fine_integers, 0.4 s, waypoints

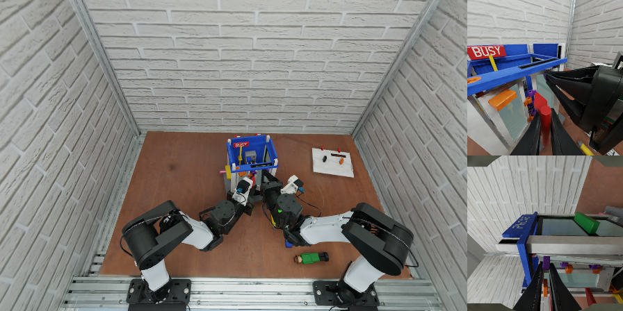R 349 -46 199, 97 25 -1, 0 -2 -100, 9. L 311 -1 170, 83 -55 -4, -56 -83 -2, 11. Camera -121 68 897, 62 0 -78, 1 -100 1
34884,-4615,19893,-13380,10164,-10309,875,31057,-139,17046,19314,-6032,18602,1057

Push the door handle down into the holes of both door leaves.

34894,-4629,19875,-13388,10172,-10316,0,30923,140,17673,19339,-5725,18639,0
